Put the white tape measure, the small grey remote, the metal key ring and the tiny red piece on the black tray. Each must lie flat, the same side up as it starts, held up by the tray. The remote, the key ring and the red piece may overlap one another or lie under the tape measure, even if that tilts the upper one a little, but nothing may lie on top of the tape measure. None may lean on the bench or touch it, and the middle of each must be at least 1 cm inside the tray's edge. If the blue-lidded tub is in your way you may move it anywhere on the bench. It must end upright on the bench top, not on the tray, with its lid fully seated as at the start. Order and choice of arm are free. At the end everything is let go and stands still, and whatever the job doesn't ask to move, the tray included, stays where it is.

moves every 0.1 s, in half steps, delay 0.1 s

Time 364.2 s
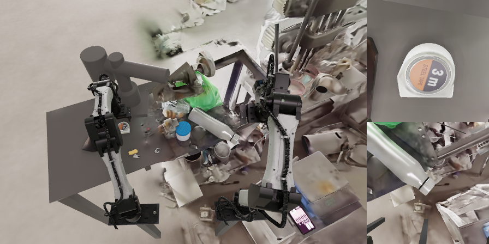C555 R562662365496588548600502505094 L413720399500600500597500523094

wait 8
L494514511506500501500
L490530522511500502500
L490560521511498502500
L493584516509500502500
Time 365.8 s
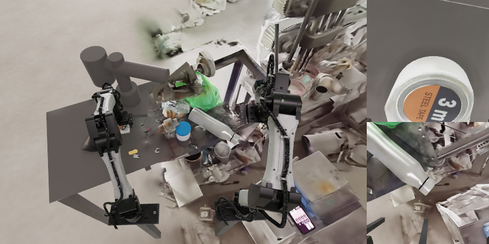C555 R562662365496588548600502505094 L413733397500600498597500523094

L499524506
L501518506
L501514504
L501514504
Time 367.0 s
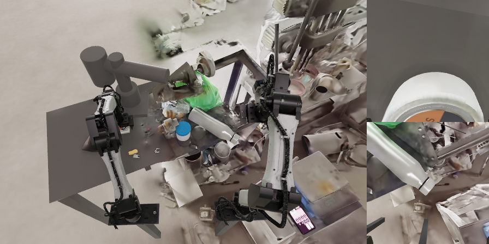C555 R562662365496588548600502505094 L412737398500600500597500523094

hold
L502500500500500498460
L502500500500500498460
L502500500500500498460
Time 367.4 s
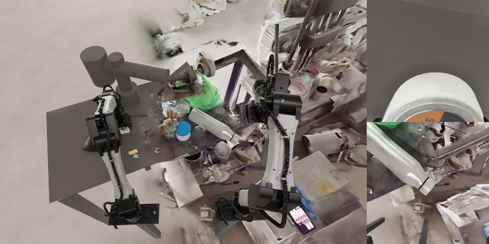C555 R562662365496588548600502505094 L412737398500600500597500523073

L502500500498500500460
L502500498498500500460
L502500500500500500460
hold
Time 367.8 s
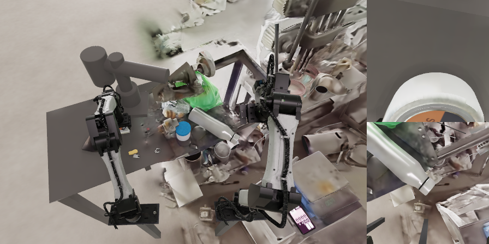C555 R562662365496588548600502505094 L412737398499600500597500523070

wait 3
L503480485493500497490
L506458472487500497490
L483422469487492497490
L457388472489486498490
L400394491502472502490
L358422496509460502490
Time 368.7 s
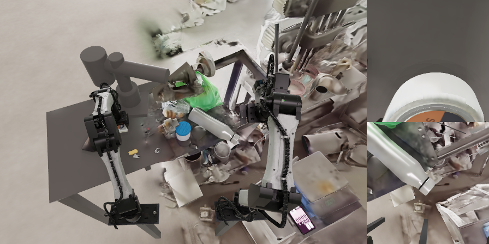C555 R562662365496588548600502505094 L409728396501600497596500527070

L359482491507460503490
L378528493504466501490
L436548495502482502490
L470544511507494503490
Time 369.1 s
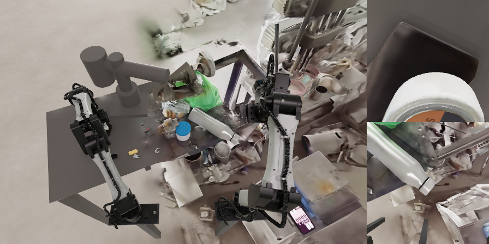C555 R562662365496588548600502505094 L386727394500600498588501547070

L493524516507500505490
L500514510505502503490
L500504510
L500500508
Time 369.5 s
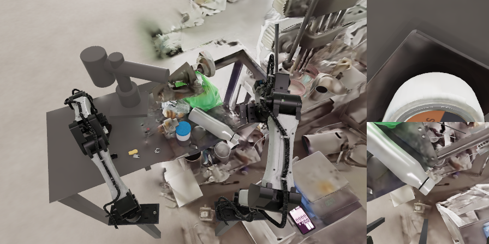C555 R562662365496588548600502505094 L384734393500600498587501549070

L500494510504502501521
L500494510504502501521
L500492510505502503519
L500492510
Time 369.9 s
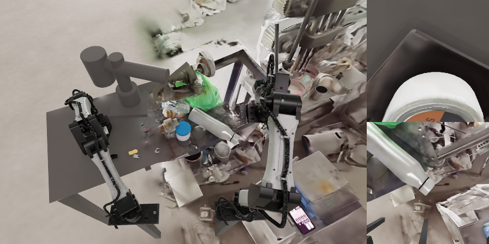C555 R562662365496588548600502505094 L385734393501600498587501549089

L500494508
L501494506
L501494504
L502494502
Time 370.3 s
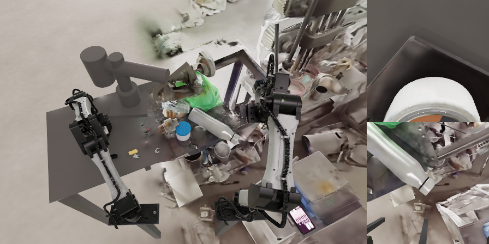C555 R562662365496588548600502505094 L384734394500600499587501548089

L502492500
L500494500
L500492500
L500492500
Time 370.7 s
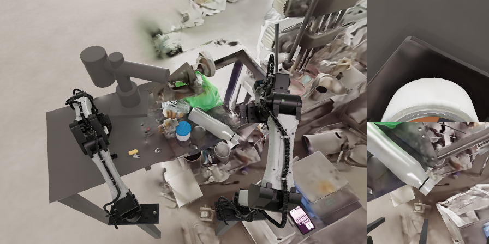C555 R562662365496588548600502505094 L385734394500600499588501548089

L500492500
L498490500
L498490502
L498490502
L498490502
L498490502
L498492502
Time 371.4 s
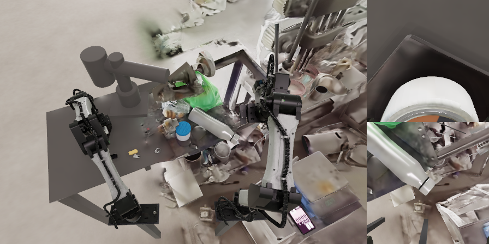C555 R562662365496588548600502505094 L385734394500600499588501548089

L498496500
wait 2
L503476495498500498500
L506454489495500497500
L525422474502498500500
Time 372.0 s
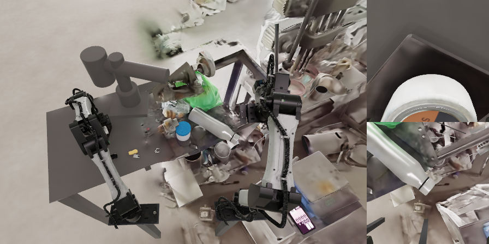C555 R562662365496588548600502505094 L385733394500600499588501548089

L545400460507496503500
L581418421506492501496
L606450402504488501500
L628492389500486498488
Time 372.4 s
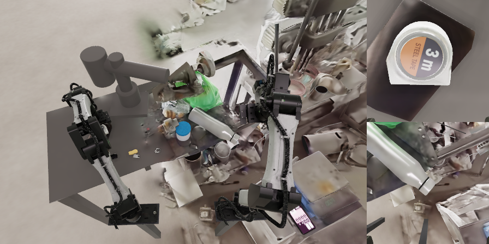C555 R562662365496588548600502505094 L393718385498600503587501548087

L631514396497482497490
L641518421498480498486
L649514440498476498491
L658512474500474498490
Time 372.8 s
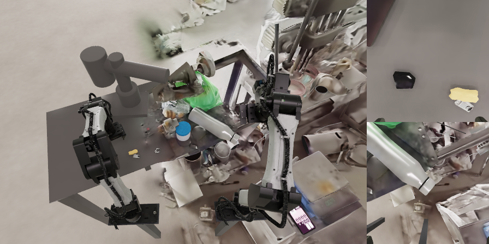C555 R562662365496588548600502505094 L417716367499600500586501551070

L663512496500472498494
L656518514500470498500
L651524519500468498500
L623538519500468498500
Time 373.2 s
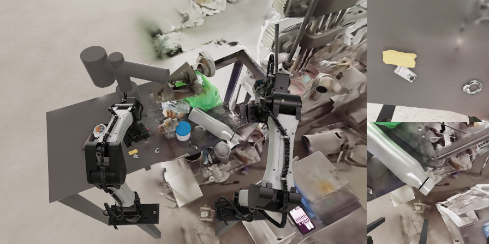C555 R562662365496588548600502505094 L445715366499600503585500553063

L599552522498470498500
L555560517494474499500
L526562507492480500500
L506548501492486500500
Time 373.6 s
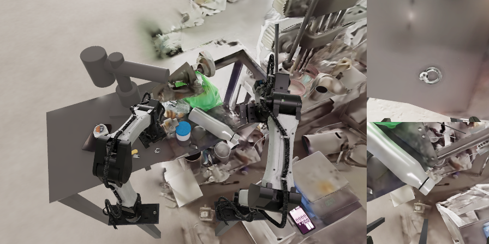C555 R562662365496588548600502505094 L461719368499600504580498559063

L503540495490490500500
L501534496490494500500
L501534494490494500500
L501534494490496502500
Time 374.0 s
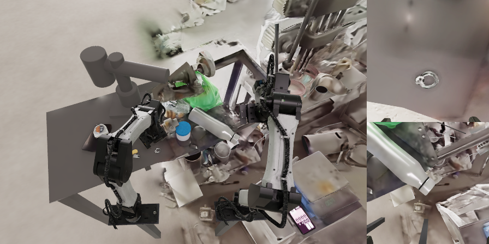C555 R562662365496588548600502505094 L461721368500600505579497562063

L500534492488496503500
L500528492490496502500
L501516494494498499500
L502504498
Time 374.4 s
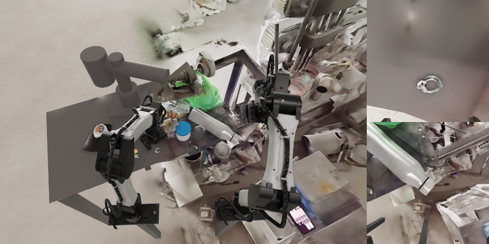C555 R562662365496588548600502505094 L461725368499600500577501563063

hold
hold
L506522507504508499500
L511546514508516498500
L510558508506516499500
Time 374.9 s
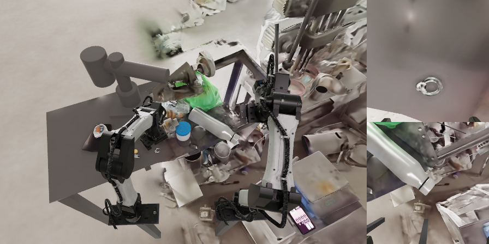C555 R562662365496588548600502505094 L461726368499600501578500563063

L507558505504512499500
L503540503502508500500
L500528500500506500500
L502514502500506500500
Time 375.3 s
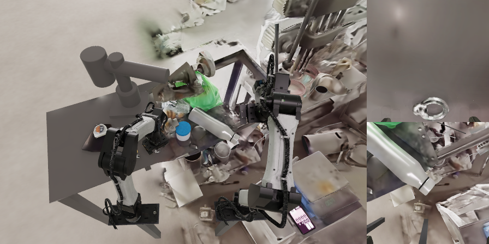C555 R562662365496588548600502505094 L462735367499600500580501561063

L500506500500506500500
L500502502500506500500
L502502500500506500500
hold
